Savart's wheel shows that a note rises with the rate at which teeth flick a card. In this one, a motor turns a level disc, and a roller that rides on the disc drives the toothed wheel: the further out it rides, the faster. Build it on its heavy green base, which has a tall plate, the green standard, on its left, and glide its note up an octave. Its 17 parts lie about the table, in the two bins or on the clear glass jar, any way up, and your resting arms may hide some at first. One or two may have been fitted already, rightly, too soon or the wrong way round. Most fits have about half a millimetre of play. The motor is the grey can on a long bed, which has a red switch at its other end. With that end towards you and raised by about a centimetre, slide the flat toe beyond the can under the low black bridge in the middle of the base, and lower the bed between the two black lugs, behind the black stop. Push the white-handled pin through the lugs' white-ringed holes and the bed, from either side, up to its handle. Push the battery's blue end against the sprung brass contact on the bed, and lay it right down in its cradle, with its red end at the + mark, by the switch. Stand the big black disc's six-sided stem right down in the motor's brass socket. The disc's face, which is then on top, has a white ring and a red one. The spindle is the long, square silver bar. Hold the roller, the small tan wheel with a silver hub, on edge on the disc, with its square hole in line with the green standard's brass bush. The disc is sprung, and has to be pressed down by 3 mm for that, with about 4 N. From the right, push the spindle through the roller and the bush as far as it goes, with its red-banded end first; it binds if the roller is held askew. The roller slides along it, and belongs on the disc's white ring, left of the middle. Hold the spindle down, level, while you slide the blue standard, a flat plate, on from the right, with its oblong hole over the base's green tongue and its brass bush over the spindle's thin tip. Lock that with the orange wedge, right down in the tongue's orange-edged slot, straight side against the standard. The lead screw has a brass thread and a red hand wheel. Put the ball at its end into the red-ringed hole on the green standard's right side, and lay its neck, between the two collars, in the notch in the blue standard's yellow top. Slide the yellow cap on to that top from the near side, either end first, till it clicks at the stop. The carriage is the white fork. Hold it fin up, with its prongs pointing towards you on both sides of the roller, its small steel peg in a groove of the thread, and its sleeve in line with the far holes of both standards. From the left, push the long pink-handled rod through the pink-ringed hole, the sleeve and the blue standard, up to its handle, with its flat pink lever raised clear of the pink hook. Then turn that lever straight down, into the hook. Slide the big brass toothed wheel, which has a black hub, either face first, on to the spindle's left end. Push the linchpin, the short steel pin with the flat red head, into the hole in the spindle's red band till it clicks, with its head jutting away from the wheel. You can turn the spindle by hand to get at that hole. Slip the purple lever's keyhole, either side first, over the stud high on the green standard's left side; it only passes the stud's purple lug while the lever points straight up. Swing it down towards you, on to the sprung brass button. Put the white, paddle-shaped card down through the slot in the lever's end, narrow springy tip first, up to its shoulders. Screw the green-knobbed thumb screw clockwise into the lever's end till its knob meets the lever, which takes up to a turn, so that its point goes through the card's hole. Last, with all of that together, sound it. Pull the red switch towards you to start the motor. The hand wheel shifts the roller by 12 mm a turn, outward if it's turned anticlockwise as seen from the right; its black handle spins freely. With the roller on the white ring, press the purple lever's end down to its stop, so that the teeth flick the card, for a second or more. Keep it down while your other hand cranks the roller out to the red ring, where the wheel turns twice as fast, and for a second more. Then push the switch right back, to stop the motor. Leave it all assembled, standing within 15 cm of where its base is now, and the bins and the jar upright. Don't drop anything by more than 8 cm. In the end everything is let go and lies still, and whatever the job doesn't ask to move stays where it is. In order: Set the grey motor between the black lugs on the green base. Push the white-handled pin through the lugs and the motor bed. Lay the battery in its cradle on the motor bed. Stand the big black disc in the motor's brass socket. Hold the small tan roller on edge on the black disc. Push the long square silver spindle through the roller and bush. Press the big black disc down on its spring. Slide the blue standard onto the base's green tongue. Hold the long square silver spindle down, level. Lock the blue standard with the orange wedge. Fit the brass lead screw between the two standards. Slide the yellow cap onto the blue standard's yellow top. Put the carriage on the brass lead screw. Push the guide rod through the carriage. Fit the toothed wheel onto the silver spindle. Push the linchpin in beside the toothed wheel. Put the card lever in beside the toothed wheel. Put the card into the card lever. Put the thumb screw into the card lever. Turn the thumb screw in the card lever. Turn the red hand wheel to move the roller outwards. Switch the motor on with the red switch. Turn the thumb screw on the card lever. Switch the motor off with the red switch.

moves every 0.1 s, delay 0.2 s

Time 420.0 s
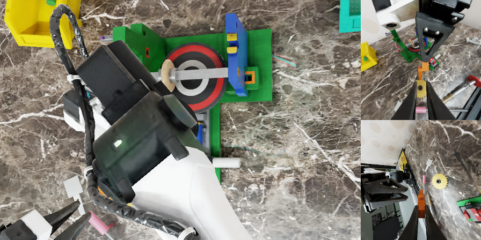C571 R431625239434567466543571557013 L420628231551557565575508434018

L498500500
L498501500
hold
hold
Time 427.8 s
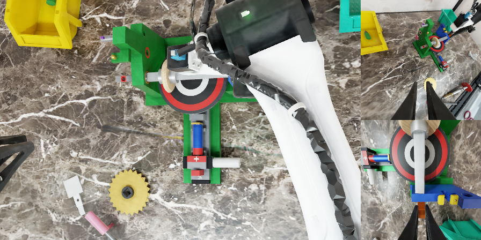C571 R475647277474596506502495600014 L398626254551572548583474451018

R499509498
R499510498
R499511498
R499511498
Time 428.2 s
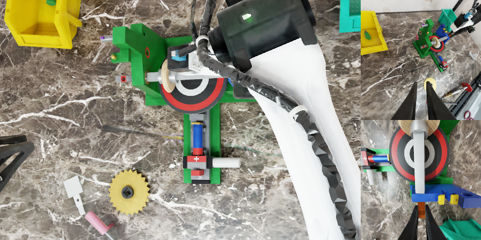C571 R475647277473596507503494600014 L398626254551572548583474451018

R499511498
R499511498
R499511498
R499511498
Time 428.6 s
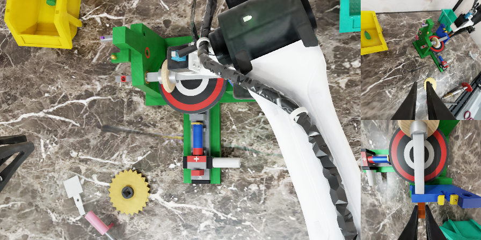C571 R475647277473596507503493600014 L398626254551572548583474451018

R500511498
R500511498
R500511498
R500511498
R500511498
R500511498
R500511498
R500511498
R500511498
R500511498
R500511498
R500511498
R500511498
R500510498
R500508498
R500507498
R500507498
R500506498
R500505498
R500504498
R500502499
R500502498
R500502497
R500502496
R500502496
R500502496
R500502496
R500502496
R500502496
R500502496
R500502496
R500502496
R500502496
R500502496
R501502496
R501502497
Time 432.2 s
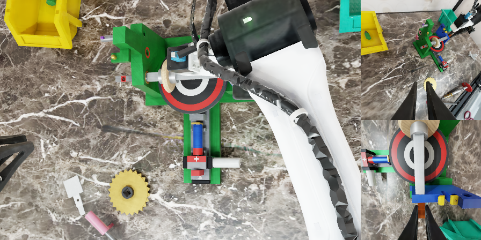C571 R475647277473596507503493600014 L398626254551572548583474451018

R501502497
R501502497
R501502497
R501502497
R501502497
R501502497
R501502497
R501502497
R501501497
R501501497
R501501497
R501502497
R501501497
R501500497
R501500496
R501500495
R501500495
R500498497
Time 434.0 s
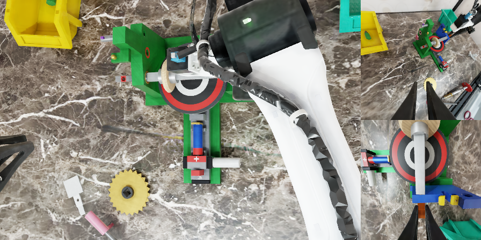C571 R475648277473596507503494600014 L398626254551572548583474451018

R500495497
R500494497
R500494497
R500494497
R500494497
R500495497
R500495497
R500495497
R500495497
R500495497
R500496497
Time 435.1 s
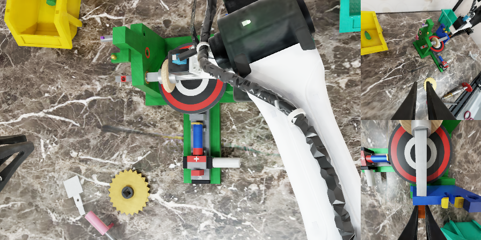C571 R475649277474596507503494600014 L398626254551572548583474451018

R500497498
R500498498
R500498498
R500499498
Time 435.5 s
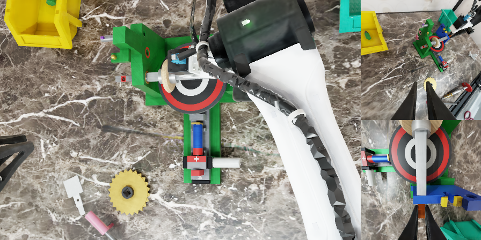C571 R475648277474596507503494600014 L398626254551572548583474451018

R500498498
R500499498
R500499498
R500499498
R500499498
R500499498
R500499498
R500499498
R500499498
R500499498
R500499498
R500499498
R500500498
R500501498
R500502498
R500504498
R500505498
R500506498
R500508498
R500509498
R500509498
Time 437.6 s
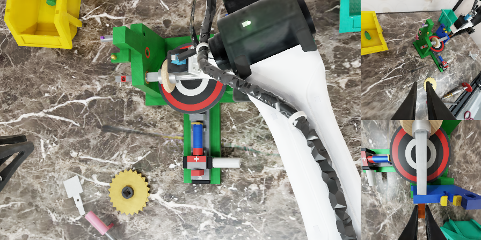C571 R475648277473596508503493600014 L398626254551572548583474451018

R500509499
R500508499
R500508499
R500508499
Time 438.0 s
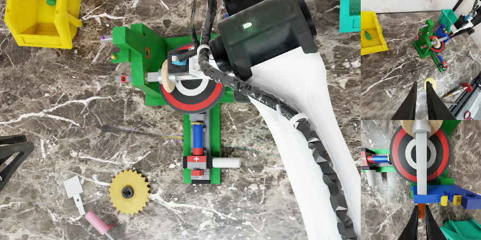C571 R475648276473596508503493600014 L398626254551572548583474451018

R500508499
R500507499
R500506498
R500506499
R500505499
